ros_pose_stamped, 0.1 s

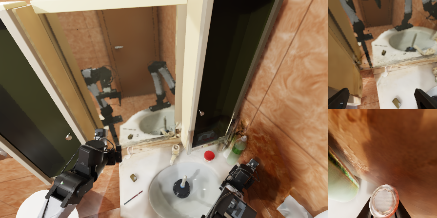R 246 -499 92, 52 -70 -49, -80 -60 1, 26. L 280 176 316, 84 1 -54, 0 -100 -1, 92. Camera -69 -60 895, 71 -1 -71, -3 -100 -1
right_pose: {position: {x: 0.2457, y: -0.4989, z: 0.0917}, orientation: {x: 0.772, y: -0.385, z: 0.451, w: 0.230}}
right_gripper: {position: 0.0262}
left_pose: {position: {x: 0.2796, y: 0.1758, z: 0.3164}, orientation: {x: -0.879, y: 0.002, z: -0.477, w: 0.007}}
left_gripper: {position: 0.0920}

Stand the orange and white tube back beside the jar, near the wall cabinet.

right_pose: {position: {x: 0.2671, y: -0.4652, z: 0.0965}, orientation: {x: 0.794, y: -0.334, z: 0.466, w: 0.201}}
right_gripper: {position: 0.0191}
left_pose: {position: {x: 0.2796, y: 0.1758, z: 0.3164}, orientation: {x: -0.879, y: 0.002, z: -0.478, w: 0.007}}
